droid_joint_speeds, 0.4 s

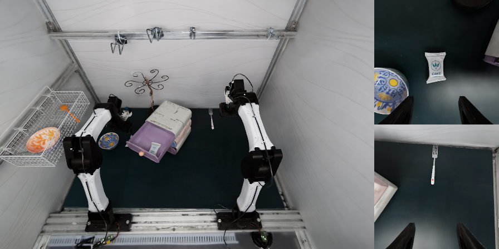R joints 3 107 117 -67 -1 0, 462 -275 278, 54 4 -84, 7 -100 0, 57. L joints -1 118 107 -66 3 14, 451 295 137, 21 -7 -98, -25 -97 1, 55. Camera -123 -55 892, 63 -1 -77, -1 -100 0

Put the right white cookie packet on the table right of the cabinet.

[0.00, 0.00, -0.01, 0.00, 0.00, 0.00, 0.37, -0.02, -0.22, 0.08, -0.25, 0.01, 0.05, 0.30]
